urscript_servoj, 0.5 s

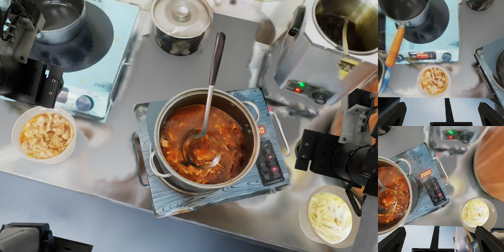R joints -13 77 98 -85 -5 -11, 274 -269 315, 45 1 -89, 1 -100 -1, 92. L joints 12 75 99 -85 7 12, 270 270 327, 48 -1 -88, -2 -100 0, 92. Camera 11 6 872, 41 -4 -91, 21 -97 13
servoj([-0.2185, 1.3404, 1.7168, -1.4815, -0.0937, -0.1962]) # right
rq_move(0) # right
servoj([0.2095, 1.3144, 1.7359, -1.4845, 0.1263, 0.2078]) # left
rq_move(0) # left

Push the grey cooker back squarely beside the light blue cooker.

servoj([-0.1532, 1.4493, 1.6875, -1.4712, -0.0125, -0.2283]) # right
rq_move(55) # right
servoj([-0.1422, 1.1915, 1.5377, -1.4527, -0.0663, -0.1093]) # left
rq_move(51) # left
